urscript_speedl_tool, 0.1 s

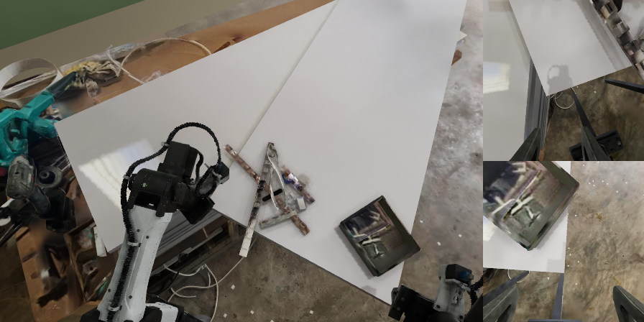R 376 649 27, 19 87 44, 90 2 -43, 94. L -99 663 258, 25 94 23, 66 1 -75, 40. Camera 970, 0 86 50, 100 0 0

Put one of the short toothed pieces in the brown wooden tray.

speedl(in_tool([0.000, 0.000, 0.000, 0.00, 0.00, 0.00]), a=5) # right
rq_move(0) # right
speedl(in_tool([0.087, 0.124, 0.029, -0.13, -0.01, 0.36]), a=5) # left
rq_move(145) # left
